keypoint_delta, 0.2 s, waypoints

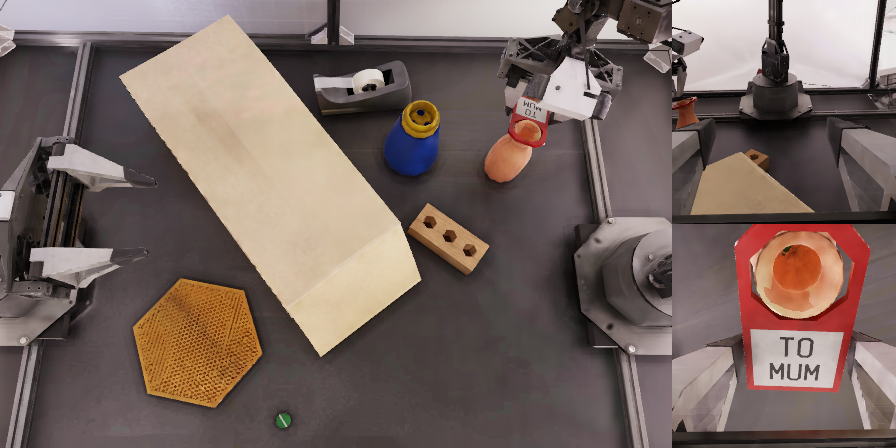R 289 655 384, -7 98 -19, -95 0 32, 52. L -180 456 151, 100 -5 -2, -2 1 -100, 61. Camera 773, 1 95 30, 100 -1 0

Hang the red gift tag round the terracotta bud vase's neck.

R498498489497502520518503513
